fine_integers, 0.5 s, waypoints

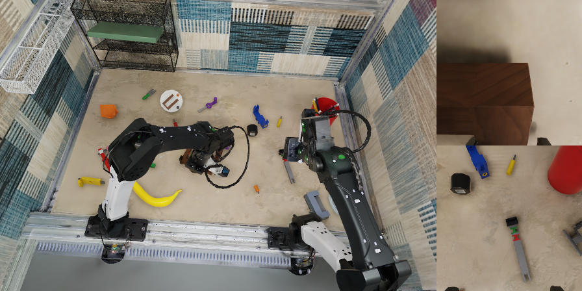R 239 -266 225, 62 1 -79, 1 -100 -1, 62. L 246 63 22, 8 24 -97, -94 34 0, 39. Camera -184 -28 946, 49 1 -87, 6 -100 2
23932,-26604,22475,-29590,-59,-10242,6176,24581,6319,2228,-16809,23895,2236,3881

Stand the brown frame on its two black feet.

23911,-26609,22458,-29590,-60,-10242,6270,24614,6310,2429,-16819,23881,2207,0
